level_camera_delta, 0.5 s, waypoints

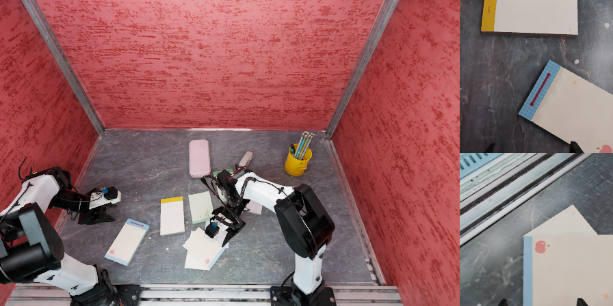R -23 790 280, -41 75 -52, -79 0 61, 47. L -390 765 358, 57 82 11, 21 -1 -98, 47. Camera 884, 1 77 63, 100 -2 0

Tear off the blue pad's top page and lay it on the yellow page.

R505469493498500499501 L500500500500500500501
